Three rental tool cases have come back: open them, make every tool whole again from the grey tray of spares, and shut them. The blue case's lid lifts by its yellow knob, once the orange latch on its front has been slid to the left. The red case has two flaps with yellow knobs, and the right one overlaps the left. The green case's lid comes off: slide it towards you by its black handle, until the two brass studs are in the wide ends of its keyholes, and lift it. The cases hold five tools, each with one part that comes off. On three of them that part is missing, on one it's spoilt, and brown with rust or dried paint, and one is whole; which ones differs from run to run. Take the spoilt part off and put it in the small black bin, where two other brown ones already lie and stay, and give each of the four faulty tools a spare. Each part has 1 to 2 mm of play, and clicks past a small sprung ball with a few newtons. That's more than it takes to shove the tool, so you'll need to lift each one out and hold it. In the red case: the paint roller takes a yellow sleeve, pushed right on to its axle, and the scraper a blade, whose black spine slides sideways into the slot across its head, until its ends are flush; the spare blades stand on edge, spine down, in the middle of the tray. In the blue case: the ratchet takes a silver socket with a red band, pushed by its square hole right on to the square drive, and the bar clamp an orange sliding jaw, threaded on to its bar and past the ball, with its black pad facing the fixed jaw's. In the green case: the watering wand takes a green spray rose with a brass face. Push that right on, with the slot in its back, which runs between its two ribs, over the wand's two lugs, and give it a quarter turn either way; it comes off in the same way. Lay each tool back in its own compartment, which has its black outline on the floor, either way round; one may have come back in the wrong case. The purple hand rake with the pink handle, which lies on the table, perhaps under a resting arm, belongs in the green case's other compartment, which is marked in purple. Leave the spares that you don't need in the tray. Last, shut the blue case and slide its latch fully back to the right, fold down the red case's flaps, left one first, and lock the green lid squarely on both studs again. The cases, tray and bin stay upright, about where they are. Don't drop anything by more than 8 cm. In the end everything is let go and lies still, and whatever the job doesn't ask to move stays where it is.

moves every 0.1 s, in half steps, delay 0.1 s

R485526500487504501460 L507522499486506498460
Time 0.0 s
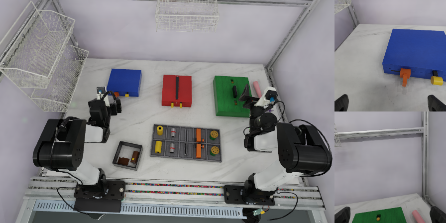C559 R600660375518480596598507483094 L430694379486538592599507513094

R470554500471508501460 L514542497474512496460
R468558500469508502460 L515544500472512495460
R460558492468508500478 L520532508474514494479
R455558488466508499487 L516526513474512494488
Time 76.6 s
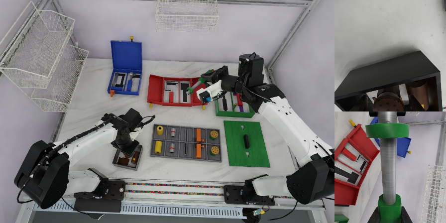C559 R537644370435547560467412533022 L460705318501600502586500449048

L499440497541500474500
L496456494535500478500
L496470494527500483500
L516476504526494485500
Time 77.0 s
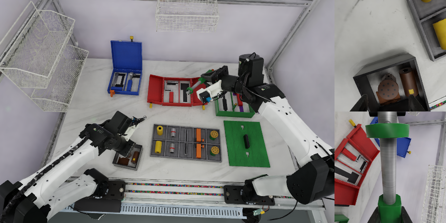C559 R537644370435547560467412533022 L461694318515596525586499449048

L537472515527490483500
L565482516521494487500
L579492518514496488500
L589498520508498490500
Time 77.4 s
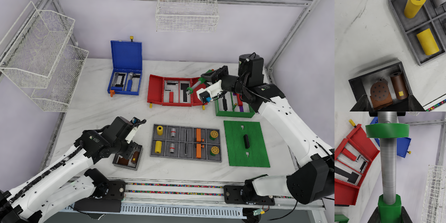C559 R537644370435547560467412533022 L465691318522592533585499447048

L574494524508496490500
L581486525509498489500
L589482520509502489500
L602486514506508492500
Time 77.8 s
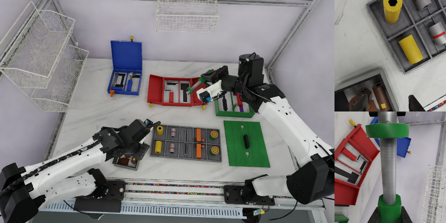C559 R537644370435547560467412533022 L478694317521593530582499443048

L581490514506504492500
L579492513505504493500
L582494510504504495500
L596496508503508497500
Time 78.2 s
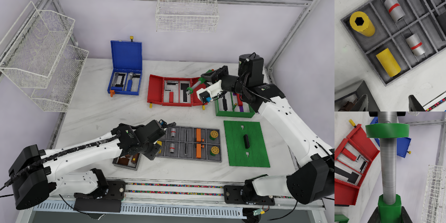C559 R537644370435547560467412533022 L490694317522594526579499438048

L600498509502510496500
L598496508502508494500
L600496509502510494500
L574496505502506494500
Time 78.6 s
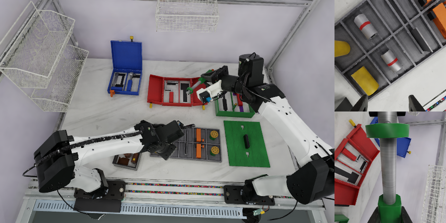C559 R537644370435547560467412533022 L504695317522595523574499432048

L575498503500506496500
L578500500498508499500
L588502497496510500500
L589508494495512502500
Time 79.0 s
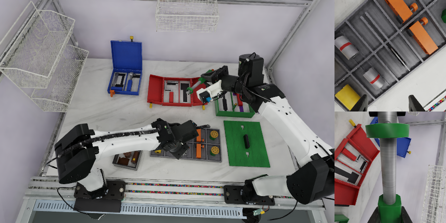C559 R537644370435547560467412533022 L517695317523595521570499429048

L584510491494514504500
L584508491494514504500
L584508491493516506500
L584510491495516507500
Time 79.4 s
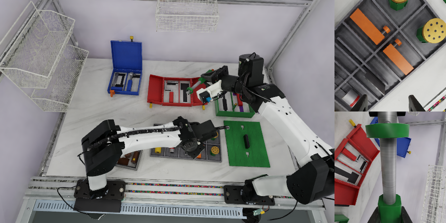C559 R537644370435547560467412533022 L530696317522596518566499425048

L578512489494516508500
L570512492496512505500
L559510494497510503500
L546508498500506500500
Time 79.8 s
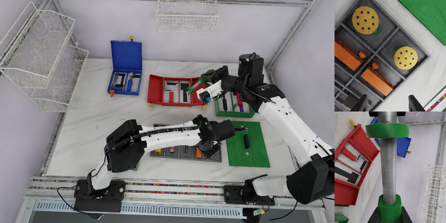C559 R537644370435547560467412533022 L546697317522597514561498420048

L539506499
L535506499500504500500
L530508500
L524508499500504500500
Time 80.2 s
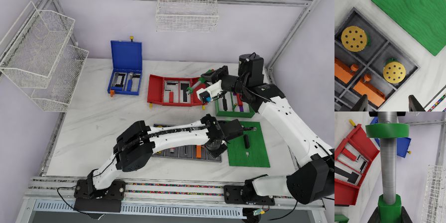C559 R537644370435547560467412533022 L552696318523596514559498419048

L520510498
L517510496
L519508497
L519510497501504498500
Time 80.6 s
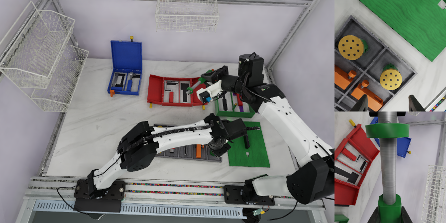C559 R537644370435547560467412533022 L555696318523596514559498419048

L520508498
L517510496
L514508497
L510510496
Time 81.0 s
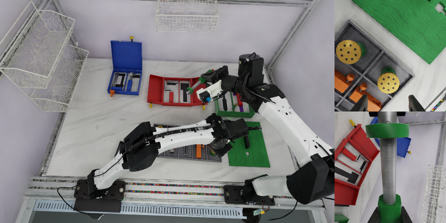C559 R537644370435547560467412533022 L557696318523596514558498419048

L508510497
L508510497
L508508497
L508508497
L507504499
L506500500
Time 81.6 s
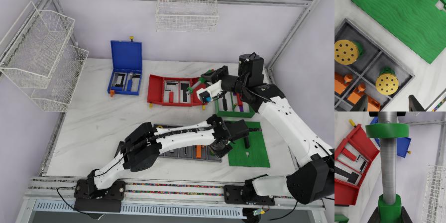C559 R537644370435547560467412533022 L557698318523596514558498418048

L506496502
L504498502
hold
hold
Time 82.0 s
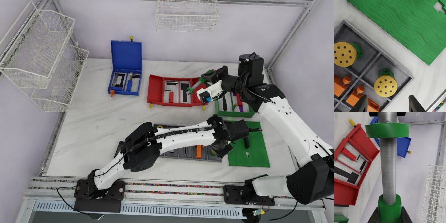C559 R537644370435547560467412533022 L558698318524596514557498418048

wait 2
L498516506498498504500
L497528507498496506500
L496538509497496507500
L495532507497496507500
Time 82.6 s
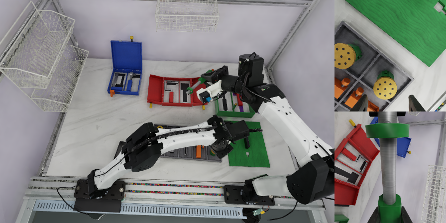C559 R537644370435547560467412533022 L558699318523596513557498418048

L496526505498496506500
L498518506
L498518506498496504500
L496522505
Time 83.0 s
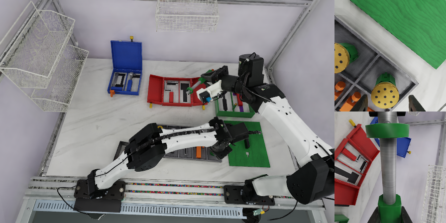C559 R537644370435547560467412533022 L558703318520597513557499418048

L496522505498496506500
L494522504498496506500
L494522504498496506500
L494518504498496506500
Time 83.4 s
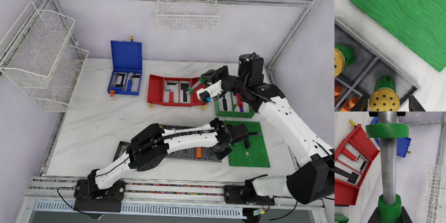C559 R537644370435547560467412533022 L558706318519597512557499418048

L494512504
L494506504
L492504503
L492504503
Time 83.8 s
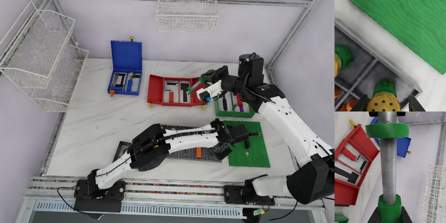C559 R537644370435547560467412533022 L559707318518598512557499418048

L492504503498496504460
L490506502498498504460
L492506503499498502466
L493506501499498502466
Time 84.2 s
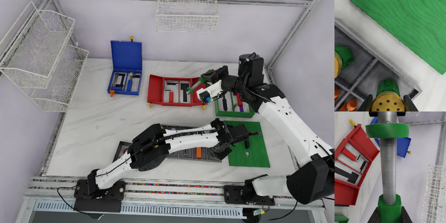C559 R537644370435547560467412533022 L559707318518598512558499418035

L493506501499498502466
L493506501
L493506501
L493506501
